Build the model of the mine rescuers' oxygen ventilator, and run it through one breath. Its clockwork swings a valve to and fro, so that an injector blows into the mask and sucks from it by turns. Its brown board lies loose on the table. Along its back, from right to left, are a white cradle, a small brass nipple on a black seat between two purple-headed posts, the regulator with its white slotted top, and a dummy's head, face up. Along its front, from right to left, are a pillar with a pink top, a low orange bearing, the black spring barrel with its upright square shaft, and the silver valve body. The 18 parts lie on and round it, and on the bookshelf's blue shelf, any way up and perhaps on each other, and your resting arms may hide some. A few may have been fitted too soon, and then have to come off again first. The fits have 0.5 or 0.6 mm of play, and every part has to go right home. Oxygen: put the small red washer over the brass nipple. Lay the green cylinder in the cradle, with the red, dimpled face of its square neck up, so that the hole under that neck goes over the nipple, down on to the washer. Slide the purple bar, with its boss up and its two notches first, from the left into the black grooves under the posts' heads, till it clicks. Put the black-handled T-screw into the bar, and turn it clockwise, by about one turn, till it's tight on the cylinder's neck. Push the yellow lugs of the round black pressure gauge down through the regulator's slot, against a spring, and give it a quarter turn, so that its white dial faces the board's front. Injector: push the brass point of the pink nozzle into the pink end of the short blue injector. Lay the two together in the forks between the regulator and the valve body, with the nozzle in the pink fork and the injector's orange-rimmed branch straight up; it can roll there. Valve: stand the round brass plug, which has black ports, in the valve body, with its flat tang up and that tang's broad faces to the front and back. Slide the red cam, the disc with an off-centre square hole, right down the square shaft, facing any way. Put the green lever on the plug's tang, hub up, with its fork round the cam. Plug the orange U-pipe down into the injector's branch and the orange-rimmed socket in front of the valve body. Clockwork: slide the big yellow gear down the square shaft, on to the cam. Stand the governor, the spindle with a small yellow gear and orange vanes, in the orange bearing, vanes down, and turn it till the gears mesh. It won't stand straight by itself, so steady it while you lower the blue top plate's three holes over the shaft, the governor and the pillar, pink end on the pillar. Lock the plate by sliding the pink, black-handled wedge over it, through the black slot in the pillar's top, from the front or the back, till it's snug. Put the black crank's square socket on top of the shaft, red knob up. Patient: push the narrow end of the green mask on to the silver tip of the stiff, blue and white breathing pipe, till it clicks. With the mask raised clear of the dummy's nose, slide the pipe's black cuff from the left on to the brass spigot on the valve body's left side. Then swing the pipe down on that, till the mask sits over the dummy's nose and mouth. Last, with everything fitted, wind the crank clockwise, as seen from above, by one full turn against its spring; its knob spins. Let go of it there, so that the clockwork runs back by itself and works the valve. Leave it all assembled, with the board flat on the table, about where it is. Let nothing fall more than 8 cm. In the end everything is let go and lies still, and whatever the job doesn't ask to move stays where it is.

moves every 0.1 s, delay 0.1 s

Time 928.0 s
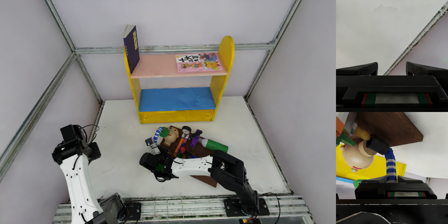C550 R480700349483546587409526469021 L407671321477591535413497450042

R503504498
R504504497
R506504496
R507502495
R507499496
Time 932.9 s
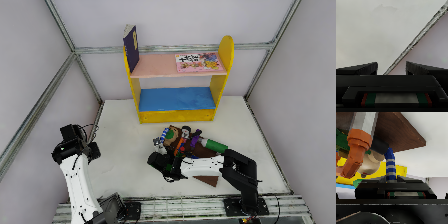C550 R487700346478554581408515465021 L407671321477591535413497450042

R510504508483500503490
R510505508483500503490
R510505508483500503490
R509505506485500502490
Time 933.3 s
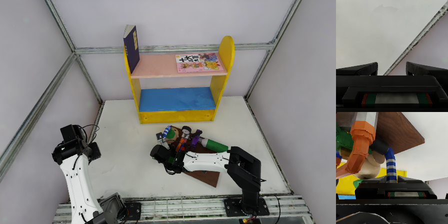C550 R488700348473563573407503463021 L407671321477591535413497450042

R509506505487500501490
R508506503490500499490
R507506502493500498490
R507506501495500497490
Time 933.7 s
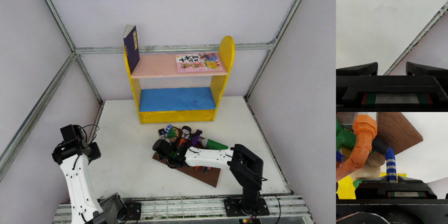C550 R489700350471568568407497464021 L407671321477591535413497450042

R507506501496500497490
R507506501496500497490
R507506501496500497490
R507506501496500497490
R507506501496500497490
R506506500497500497490
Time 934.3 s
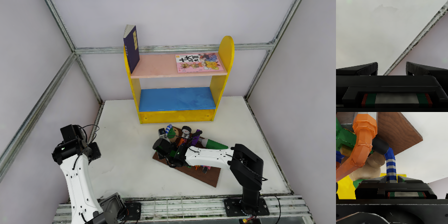C550 R489700350471568567407496463021 L407671321477591535413497450042

R506506500497500496490
R506506500497500496490
R504503500499500498490
R500500499501500500490
R501500499501500500514
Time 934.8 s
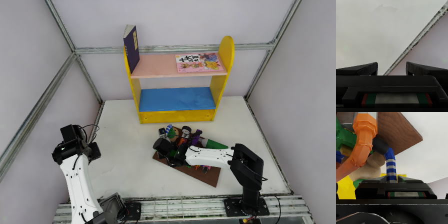C550 R489700350471568567407496464021 L407671321477591535413497450042

R501500499501500500511
R500500499501500500508
R493495501501499503500
R492495501501499504500
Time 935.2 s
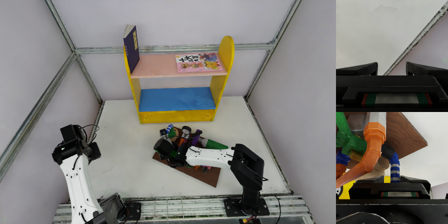C550 R492701349474570566407500464032 L407671321477591535413497450042

R492495502501499504500
R492495502501499504500
R492495501501499504500
R493490497501499504500
R495487493501499504500
R499477484501499504500
R502469477502499504500
R503461474502498506500
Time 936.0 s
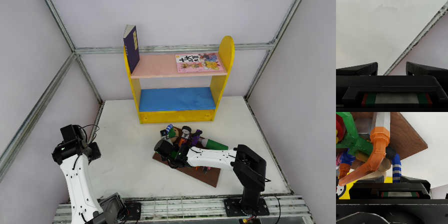C550 R496699346478572566407504464032 L407671321477591535413497450042

R499456472501495508500
R507447470500492506500
R516439468498489504500
R526434469496486501500
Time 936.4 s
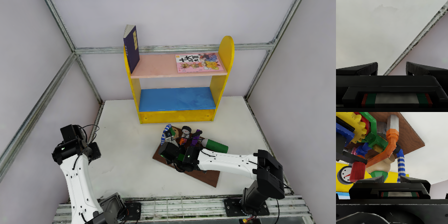C550 R503685337476571566408505460032 L407671321477591535413497450042

R530432470494483499500
R535435474493482497500
R541441477491482495500
R551452482490484493500
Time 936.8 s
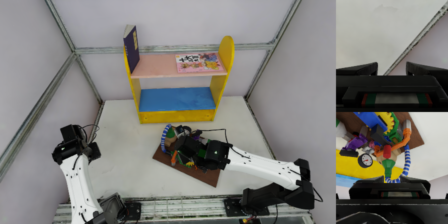C550 R519664330473576560414509450032 L407671321477591535413497450042

R556459484489484493500
R560471486488488494500
R562478487487491496500
R562489490488497499500
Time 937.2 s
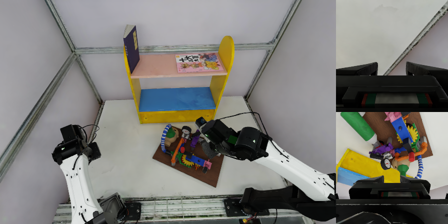C550 R544653328481584550417514446032 L407671321477591535413497450042

R561496493489501502500
R558504496491509505500
R556512500493514506500
R553519504496520508500
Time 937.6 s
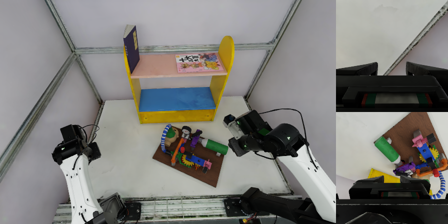C550 R573655325495590542408512462032 L407671321477591535413497450042

R552521510499525509500
R551522515503529509500
R553521521507532508500
R557519525511534506500
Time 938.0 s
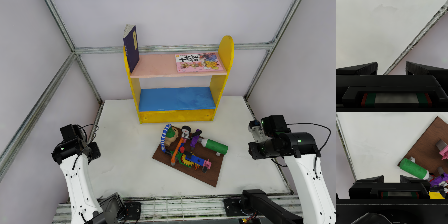C550 R596666321509594532400509501032 L407671321477591535413497450042

R563515529514535503500
R556506530515529501500
R550499531515523499500
R532493532515512499500
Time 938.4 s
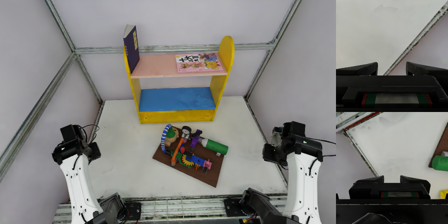C550 R615673319520594527408509539032 L407671321477591535413497450042

R519492531514505499500
R508491530513500499500
R505489527513499499500
R504490526512499500500
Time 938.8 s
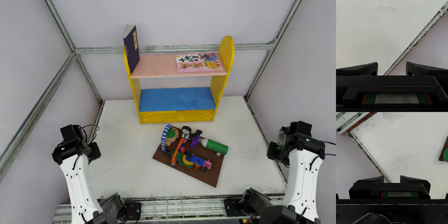C550 R618674320522594526411508544032 L407671321477591535413497450042

R504490526512498500500
R504490526512498500500
R504490526512498500500
R504490526512498499500
R504490526512498499500
R504490526512498499500
R504490526512498499500
R504490526512498500500
R504490524511498500500
R503491522510498500500
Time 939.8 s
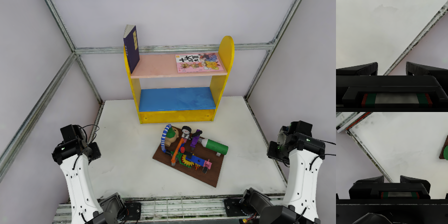C550 R619673321522594528411508544032 L407671321477591535413497450042

R503491522510499499500
R504491522510499499500
R504491521510499499500
R504491521509499499500
R503492521509499499500
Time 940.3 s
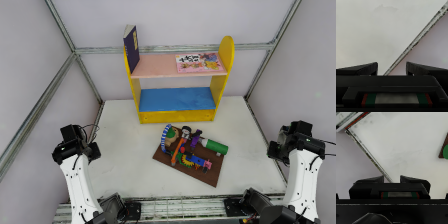C550 R619673322522593528411507545032 L407671321477591535413497450042

R504492521509499499500
R504491520509499499500
R504492520509499499500
R504491520509499499500
R504492520509499499500
R504492521509499499500 L511490502499505499510
R504492521509499499500 L522480503498510498510
R504491520509499499500 L547474506496523497506
R504492520509499499500 L567478505493533496500
R504492520509499499500 L583489502489541496500
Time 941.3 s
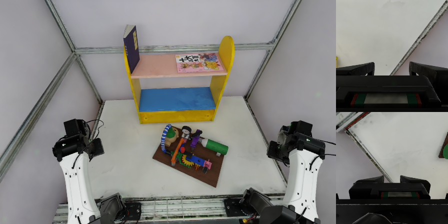C550 R619673322522593528411507545032 L419662326485590540405497470052

R504492521509498499500 L585496499486543497500
R504492521509499499500 L583500499486543499500
R504492521509498499500 L581501500487541500500
R504491521509498499500 L580502501488538502500
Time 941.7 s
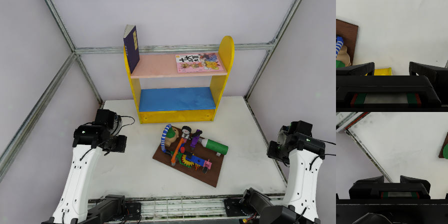C550 R619673322522593528411507545032 L448660329505594533402498521052

R504492520509499499500 L579503502489535502500
R503492521509498499500 L578505504491530503500
R504492521509498499500 L577507504492526504500
R504492520509498499500 L578509505493523504500
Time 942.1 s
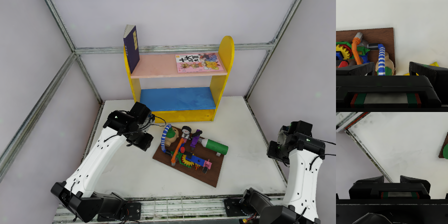C550 R619673322522593528411507545032 L476661332514597521417499556052

R504491521509499499500 L577511506493519505500
R503492521509498499500 L575517506494516505500
R503492521509498499500 L573522506495513504500
R504492520509499499500 L555534503496509504500
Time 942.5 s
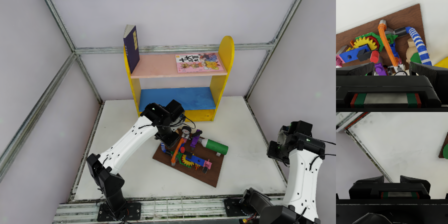C550 R619673322522593528411507545032 L504665336515598514433500574052

R504492520509499499500 L538543502497505503500
R504491520509499499500 L517540500498501502500
R504492521509499499500 L507534502
R504491521509499499500 L504522503
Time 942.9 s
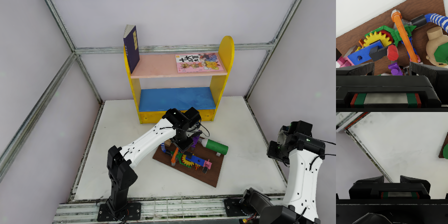C550 R619673322522593528411507545032 L513677335513599510438500578052

R504492520509499499500 L503510503
R504492520509499499500 L502503502
R504492520509499499500 L500503499
R504492520509498499500 L498503498
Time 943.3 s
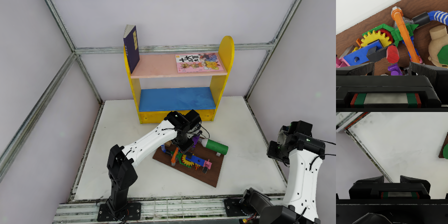C550 R619673322522593528411507545032 L514679336514598512438500578052

R504491520509498499500 L497503497
R503492519508499500500 L497503497
R503493518508498500500 L497504497
R503493517508499499500 L497503497
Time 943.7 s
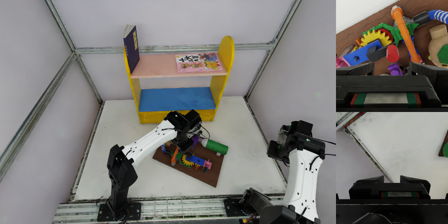C550 R619673323522593530411507544032 L515679337515598512438500578052

R503492517508499499500 L497503497
R503493516507499499500 L497504497
R503493515507499499500 L497503497
R503493515507499499500 L497503497
R503493515507499499500 L497503497
R503493515507499499500 L497503497
R503493515507499499500 L497504497
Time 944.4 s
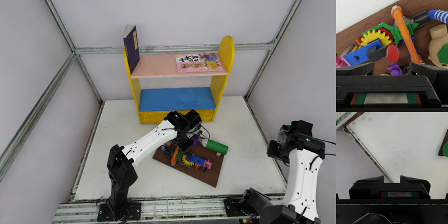C550 R619673323522593531411506544032 L515679337515598512437500578052

R503493514506499500500 L497503497
R502495510505499500500 L496503498
R501496507503500500500 L496503498
R500496505 L497503497
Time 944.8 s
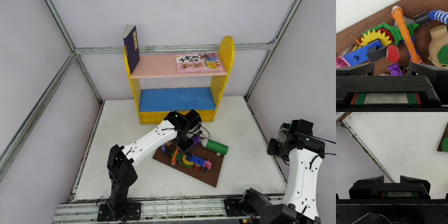C550 R619672326522591535410505544032 L515679337515598512437500577052

R500496503 L497503497
R501496503 L497503497
R501496502 L497503498
R501496502 L497503497
R501496502 L497503497
R501496503 L497503497
R500496503 L497503498
R501496503 L497503498
R501496502 L497503498
R501496502 L497503497
R501496502 L497506497
R501496503 L497509497498500502500
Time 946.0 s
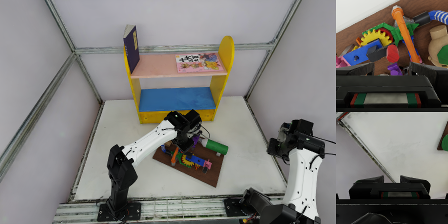C550 R620672326522591535411504545032 L514679336514598511437500577052

R500496503 L497511498498500502500
R500497502 L499510499
R501498502 L500510499499500501500
R500498502 L501510499
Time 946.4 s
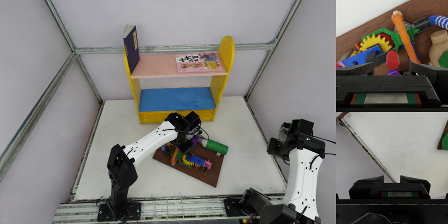C550 R620672326522591535411504545032 L513683336512599509436500577052

R500498502 L501507500
R501498502 L501508501
R500498502 L501508502
R500498502 L502510502
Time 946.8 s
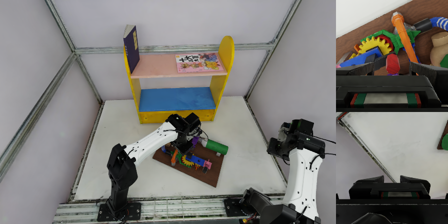C550 R620672326522591535411504545032 L513685336512599509436500577052

R501498502 L502511502
R500498501 L502511501
R500498502 L502509501
R500498502 L502506501
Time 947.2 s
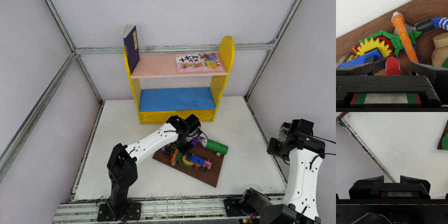C550 R620672326522591535411504545032 L514688336512599509436500577052

R500498502 L501503502
R501498502 L501502501
R500498501 L500502500
R500498501 L500502500
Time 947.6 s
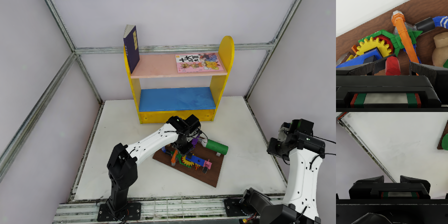C550 R620672326522591535411504545032 L514688336512599510436500577052

R500498501 L500502500
R500498501 L500502500
R500498501 L500502500
R500498501 L500502500
R500498501 L500502500
L500502500
L500502500
L500502500
L500502500
L500502500
L500502500
L500502500
hold
L499502500
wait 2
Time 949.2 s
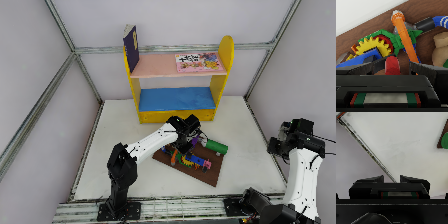C550 R620671327522591536411504545032 L514688336512599510436500577052

hold
L502501501
L504501503
L504500503500500499460
L503498503501500499460
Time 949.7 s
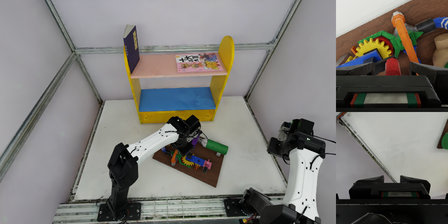C550 R620671327522591536411504545032 L514690336511599508436500577034

L503494502502500498476
L503493502502501498490
L503493502502500498490
L503494502502500498490
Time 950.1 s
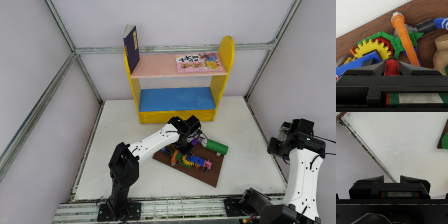C550 R620671327522591536411504545031 L514690337511599509436500577021

L503493502
L503493502502500497490
L503493502502500497490
L503493502502500497490
L502492502502500497490
L502492502502500497490
L502492501502500497490
L503492501502501497490
L503492501502501497490
L503492501502501498490
L503492501502501498490
L502492501502500498490
L502492502502500497490
L502492502502500497490
L502492501502500498490
L502492501502501498490
L502492501502501498490
L502492502502500497490
L502492501502501498490
L502492501502501498490
L502492501502501498490
L502492502502500498490
L502492502502500498490
L502493501502501498490
L502493501502501498490
L502493501502500497490
L502493502502500498490
L502493502502500498490
L502493501502501498490
L502493501502500497490
L502492501502500497490
L503496504502500498490
L504499506502501498490
L508499510502501498490
L513499514502501498490
L519498517502501498490
L524498519502501497490
L527499516502501497490
L529499512502501496490
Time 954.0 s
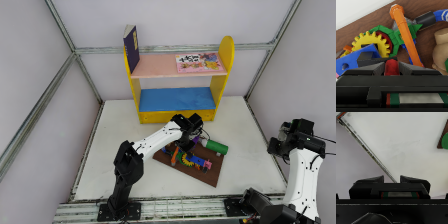C550 R620671327522591536411504545031 L518690340510599509436500577021

L529499508502501497490
L529499505502501497490
L530499500502500497490
L529499495501500497490
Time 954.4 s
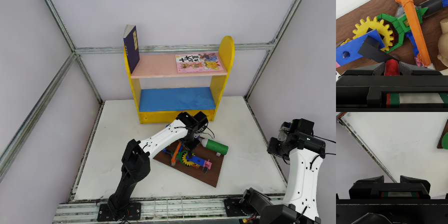C550 R620671327522591536411504545031 L524690342511599510436499577021

L527499491
L525500487
L523500483
L521500480
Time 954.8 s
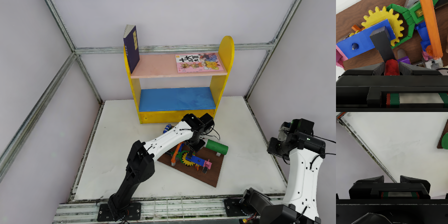C550 R620671327522591536411504545031 L530689340511599512436498577021

L517501477
L513501475
L508501473
L503501473
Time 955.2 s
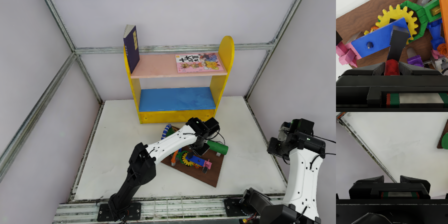C550 R620671327522591536411504545031 L534689335512598513436498577021

L498501473
L494502473
L488502474
L485502476
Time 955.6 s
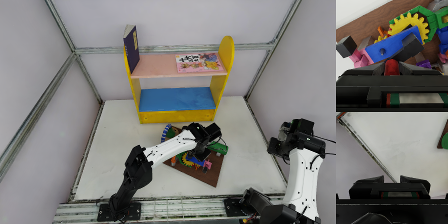C550 R620671327522591536411504545031 L533689328515598512436500577021

L481502480
L478501483
L475501487499500503490
L472501491499500504490
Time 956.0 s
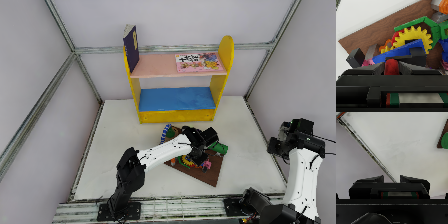C550 R620671327522591536411504545031 L530690323517598511437502577021

L471501496500500504490
L471501499500500503490
L471500504500500503490
L470500509500500503490
